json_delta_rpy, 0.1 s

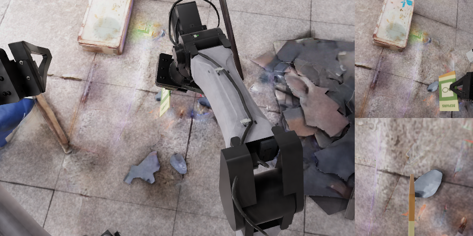R 396 90 115, 16 34 -93, 9 -94 -32, 3. L 260 283 392, 76 -7 -64, 16 -94 30, 84. Camera 51 19 809, 35 5 -94, 15 -99 0

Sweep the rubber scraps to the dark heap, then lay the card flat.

{"right": {"position": {"x": 7.7, "y": 15.9, "z": -6.9}, "rotation": {"roll": 0.3, "pitch": -0.3, "yaw": -0.1}, "grip": 0.00}}
